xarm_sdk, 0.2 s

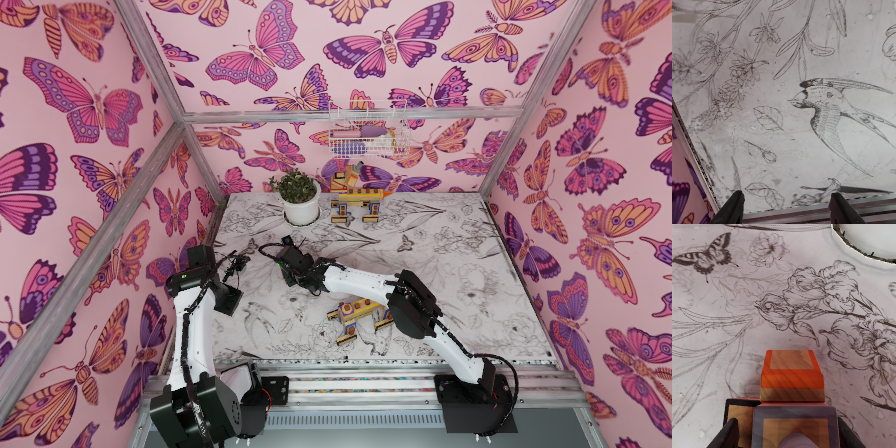R 354 207 81, 61 34 -71, 49 -87 0, 53. L 205 377 146, 24 9 -97, -33 -93 -17, 49. Camera -121 59 908, 62 1 -79, -1 -100 -2
right.set_servo_cartesian([354.4, 207.0, 81.2, 179.9, -44.6, 29.5])
right.set_gripper_position(491)
left.set_servo_cartesian([204.7, 376.8, 146.1, -170.1, -11.3, -21.6])
left.set_gripper_position(453)

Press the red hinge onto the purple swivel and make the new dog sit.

right.set_servo_cartesian([354.1, 207.4, 82.1, 180.0, -44.6, 29.6])
right.set_gripper_position(502)
left.set_servo_cartesian([204.8, 376.8, 146.1, -170.2, -11.4, -21.5])
left.set_gripper_position(458)
